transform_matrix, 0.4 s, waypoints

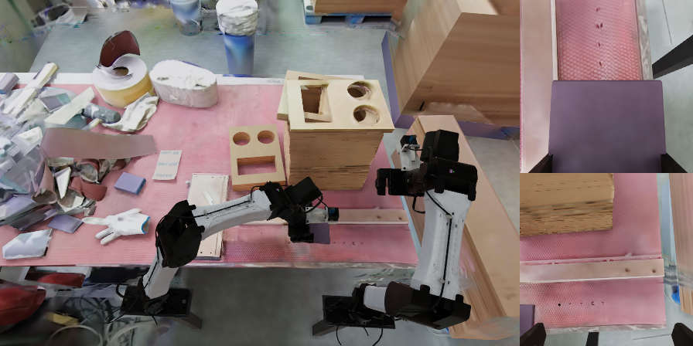R 276 -360 285, 46 -2 -89, 0 -100 2, 95. L 209 -154 107, -2 -51 -86, -100 2 1, 72. Camera -137 -6 954, 54 2 -84, 5 -100 1
right matrix: 0.890 -0.002 0.456 0.276 0.006 -1.000 -0.017 -0.360 0.456 0.018 -0.890 0.285; gripper: 0.095
left matrix: -0.015 -1.000 -0.015 0.209 -0.859 0.021 -0.511 -0.154 0.512 0.005 -0.859 0.107; gripper: 0.072

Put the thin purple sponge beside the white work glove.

left matrix: 0.370 -0.904 0.217 0.238 -0.777 -0.429 -0.461 -0.014 0.510 0.002 -0.860 0.106; gripper: 0.067
